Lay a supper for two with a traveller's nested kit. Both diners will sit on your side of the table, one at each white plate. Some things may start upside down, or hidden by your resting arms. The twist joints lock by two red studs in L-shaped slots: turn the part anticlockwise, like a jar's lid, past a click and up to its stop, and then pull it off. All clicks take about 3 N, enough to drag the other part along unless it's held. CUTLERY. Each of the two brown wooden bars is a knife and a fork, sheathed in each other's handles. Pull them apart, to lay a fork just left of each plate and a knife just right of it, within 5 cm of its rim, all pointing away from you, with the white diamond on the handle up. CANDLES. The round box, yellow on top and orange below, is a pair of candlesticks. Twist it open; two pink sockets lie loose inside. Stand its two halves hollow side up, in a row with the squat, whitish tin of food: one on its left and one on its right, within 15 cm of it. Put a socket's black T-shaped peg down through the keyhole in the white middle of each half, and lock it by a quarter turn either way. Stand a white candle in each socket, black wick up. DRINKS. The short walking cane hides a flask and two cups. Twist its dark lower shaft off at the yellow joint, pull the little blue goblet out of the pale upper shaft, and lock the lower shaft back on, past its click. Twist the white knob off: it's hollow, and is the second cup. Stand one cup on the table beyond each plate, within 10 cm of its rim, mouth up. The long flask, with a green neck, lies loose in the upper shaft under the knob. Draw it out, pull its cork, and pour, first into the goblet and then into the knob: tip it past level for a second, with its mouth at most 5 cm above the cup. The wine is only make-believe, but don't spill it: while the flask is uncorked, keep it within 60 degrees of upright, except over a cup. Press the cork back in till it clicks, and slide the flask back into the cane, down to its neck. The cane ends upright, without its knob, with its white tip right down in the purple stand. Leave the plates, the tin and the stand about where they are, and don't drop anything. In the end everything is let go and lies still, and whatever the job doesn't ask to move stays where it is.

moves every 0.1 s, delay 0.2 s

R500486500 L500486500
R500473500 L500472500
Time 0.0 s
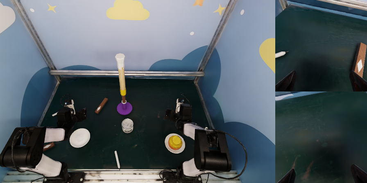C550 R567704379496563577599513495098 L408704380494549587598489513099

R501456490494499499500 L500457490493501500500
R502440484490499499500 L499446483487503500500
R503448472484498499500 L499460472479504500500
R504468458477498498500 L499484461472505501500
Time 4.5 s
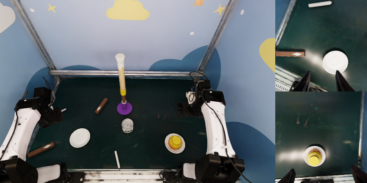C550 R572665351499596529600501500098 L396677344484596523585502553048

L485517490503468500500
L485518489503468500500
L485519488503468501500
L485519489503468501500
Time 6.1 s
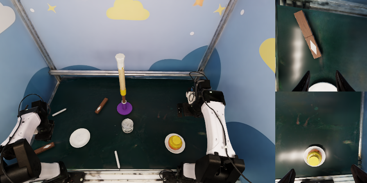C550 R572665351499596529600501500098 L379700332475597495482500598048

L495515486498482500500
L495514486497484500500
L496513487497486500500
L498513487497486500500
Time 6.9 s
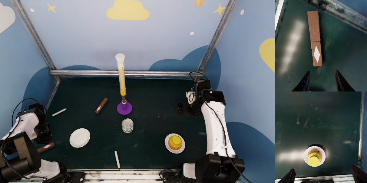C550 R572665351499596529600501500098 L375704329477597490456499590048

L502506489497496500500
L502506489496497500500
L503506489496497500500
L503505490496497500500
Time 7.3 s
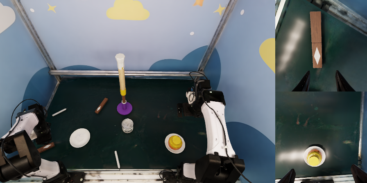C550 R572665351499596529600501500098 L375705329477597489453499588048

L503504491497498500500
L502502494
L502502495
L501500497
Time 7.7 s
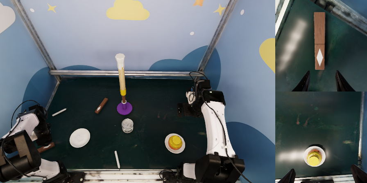C550 R572665351499596529600501500098 L375706327477596486451501587048

L501500498
hold
hold
hold
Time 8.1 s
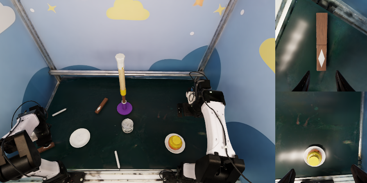C550 R572665351499596529600501500098 L375707327477596485451502587048

L498509500
L495517500
L493522501502500501500
L492517504503500501500
L492513507504501501500
L492511507503502501500
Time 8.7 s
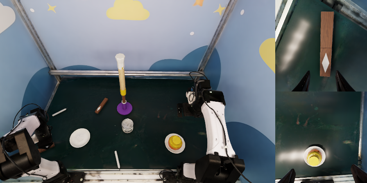C550 R572665351499596529600501500098 L375712324479596483450504586048

L494513505
L495513503
L495511503
L495510503
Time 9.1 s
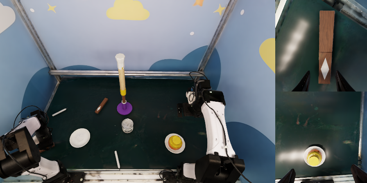C550 R572665351499596529600501500098 L374715324478596484450503586048

L495510503501501500500
L495509504
L496506505
L496503505
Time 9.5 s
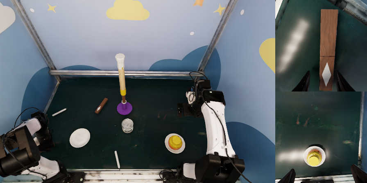C550 R572665351499596529600501500098 L374718324479596483450504586048

L497502504
L497502503
L497502503
L498501503
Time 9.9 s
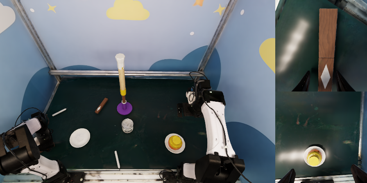C550 R572665351499596529600501500098 L374718324478596484450503586048

L499501502
hold
hold
hold
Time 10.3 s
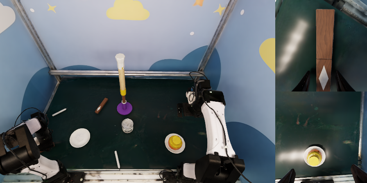C550 R572665351499596529600501500098 L373719325478596485451502587048

hold
L501500500500500500492
L501500500500500500492
L501500500500500500484
L501500500500500500484
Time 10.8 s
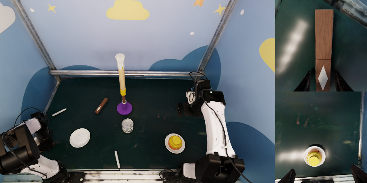C550 R572665351499596529600501500098 L373719325478596485451502587041

L501500500500500500484
L501500500500500500484
L501500500500500500485
L500500500500500500486
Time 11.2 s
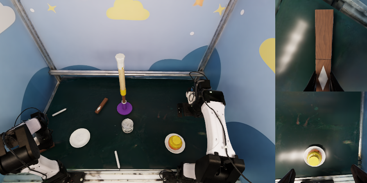C550 R572665351499596529600501500098 L373719325478596485451502587024

L500500500500500500492
L500500500500500500492
L500500500500500500492
hold
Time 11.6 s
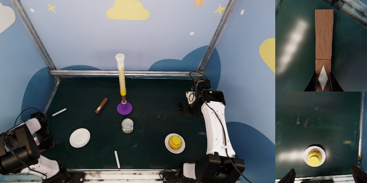C550 R572665351499596529600501500098 L373719325478596485451502587023

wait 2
R498500499503497499463 L501491500
R495500499505495498463 L501481500
R492500498509491497480 L509469500503502497490
R489501497511488496500 L516458502506505494490
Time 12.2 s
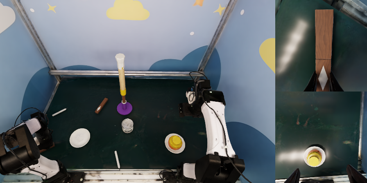C550 R572665352499595530600501500072 L373718324478596484451503587023

R489500498512488496500 L520456504507506493490
R488499501514486495500 L531464503508510488490
R487499504516485495500 L541474501509513484490
R490499504513488496500 L536483499507511486490
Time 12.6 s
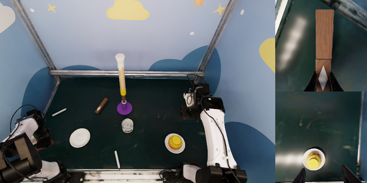C550 R569665350499591541599496511063 L377707325482598492454499589023

R489497505514488496500 L539484501509513486490
R487496506515486496500 L543485501510514484490
R488499504512488497500 L535488501508512487490
R486498502513487497500 L538486501510513487490
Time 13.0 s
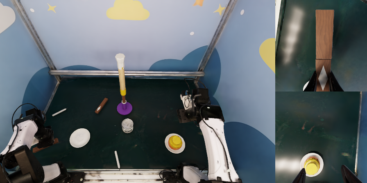C550 R566664351498586551597490521063 L388702326494600502464496593023

R484498501515485496500 L541485502511515486490
R486500500512487497500 L534488501509512489490
R485498500513486496500 L536485502511513488490
R484497502515484496500 L540485503512514486490
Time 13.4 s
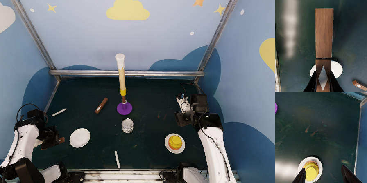C550 R563665350494581559594485530063 L397699326505599511474491596023

R480500500517481495500 L547481504515517484490
R479499498519480494500 L550479505517518484490
R479496499520479494500 L551478505518519483490
R478495501520479494500 L552479506518519483490
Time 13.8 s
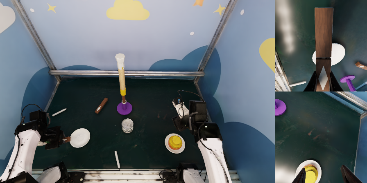C550 R559665348489573567588477541063 L407695326517596521485482597023

R478495501520479494500 L551478507519519483490
R477495500520479495500 L551477509520519483490
R478495500520480495500 L548475512521517483490
R478494500520480495500 L547474513520516483490
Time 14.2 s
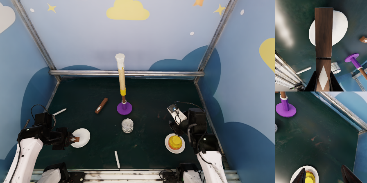C550 R553666346478561576576463553063 L424690326537588530503467594023

R478493499520480495500 L546472514520515483490
R478494499519480495500 L546471514521515483490
R478494498519480495500 L546470514521515482490
R478493497520480495500 L546468514522515482490
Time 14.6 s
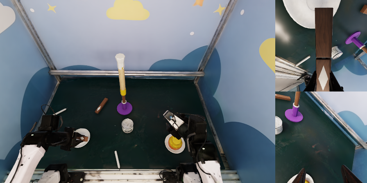C550 R548665344467550580564450558063 L437686327554577534513453587023

R479493497520481495500 L547465514522515481490
R480493496520481495500 L548463513523515480490
R480493496520481495500 L548461512523515479490
R480493495521481495500 L548458511524515479490
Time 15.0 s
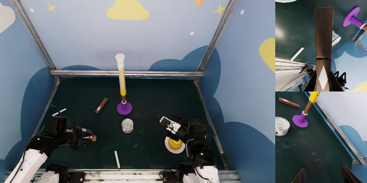C550 R542665342455540580551438560063 L450683327568565534519439577023

R481493495521481495500 L548455509524516478490
R482493495521482495500 L548454508524517477490
R482492495521482495500 L548453506524517477490
R482493494521482495500 L547454504524517477490
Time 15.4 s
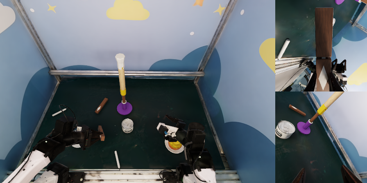C550 R537665341443530576538427557063 L463678328582549531520426564023

R482494493522482494500 L548452500525518476490
R483495492522481494500 L548451498526519475490
R483496492522482493500 L548454497524520475490
R484498493521483493500 L547459496522520477490
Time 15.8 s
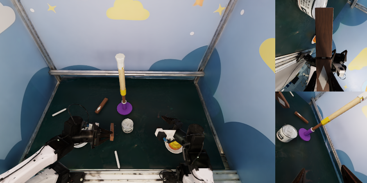C550 R532665339432522570525417550063 L476677327591535520519418554023

R483501494520483493500 L546461496522519477490
R482504495519483493500 L546460495522519477490
R478504497519482494500 L546455496524519475490
R475502497520482494500 L545449497525519473490
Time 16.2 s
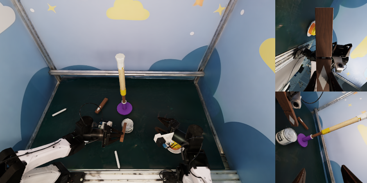C550 R529665338425516564514409539063 L488679327596525508519414547023

R480500497517486496500 L534445499524515475490
R481497501515491497500 L525447498522512477490
R481496503513494499500 L518451496519510480490
R480499506510496499500 L517459496516509483490
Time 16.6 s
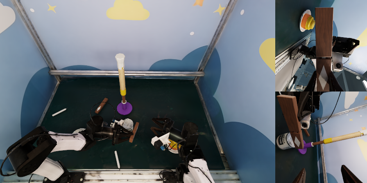C550 R522667338416512552503404527063 L500677327599512495513407535023

R485500509508499499500 L515465496514508486490
R492499507507501500500 L511468496512506487490
R495498506506502500500 L508469497511505489490
R495498504505501500500 L506471497510504490490
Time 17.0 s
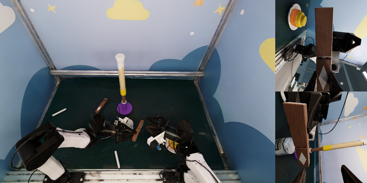C550 R516668340413512548500403523063 L504674327599506490509405529023

R493501503503501500500 L505472498510504490490
R493502503 L505473498509503491490
R493501504502500501500 L505474498509503491490
R494500504 L505474499509503491490
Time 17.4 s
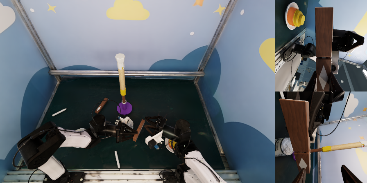C550 R514669340413511547499402522063 L505673326599505489508404528023

R496498503 L504476499508503492490
R498496501 L502483498506502493490
R498496499 L502485496506503494490
R500496499 L500493498503501497490
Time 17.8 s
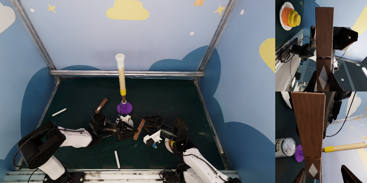C550 R512670342413513547498403523063 L506668326599501487504403523023

R500497499
R500497499 L500503502
R500498499 L500504502
L500504502
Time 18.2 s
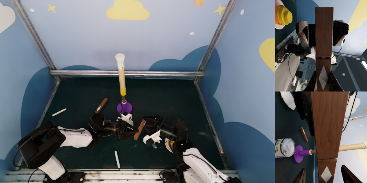C550 R512669342413511547499402522063 L506666325599497485500402520023

L500503502
R500502499 L500503502
L500503501
L500503501
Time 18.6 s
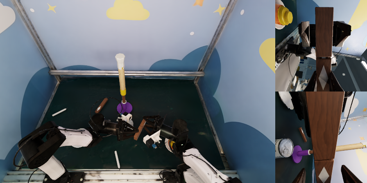C550 R512669342413510548500402521063 L506666325599497485500402520023

L500503501
L500503501
R500501500499500499492 L500502501
R500501500499500499492 L500502501
R500501500499500499484
R500501500499500499484
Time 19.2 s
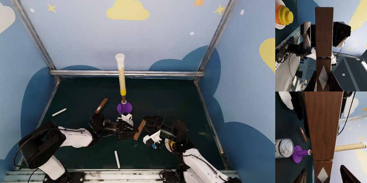C550 R512669342413510548500402521055 L506667325599498485501402521023

R500501500499500499484
R500500500500500500484
R500499500500500500484
R500498501501500500484
